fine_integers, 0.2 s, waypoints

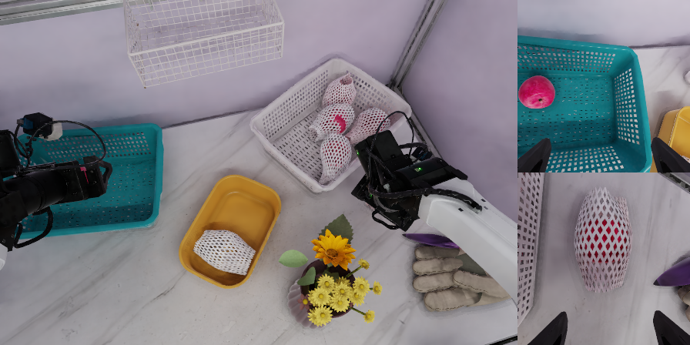R 363 -322 104, 24 -34 -91, -82 -57 -1, 80. L 523 256 212, 62 -28 -74, -19 -96 20, 95. Camera 155 13 759, 46 -12 -88, -25 -97 0
36286,-32175,10403,25656,-13432,5596,7987,52292,25605,21161,27036,-1585,9897,9499

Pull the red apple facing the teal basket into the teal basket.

36307,-32180,10411,25653,-13435,5611,7962,52287,25606,21162,27037,-1586,9896,9504
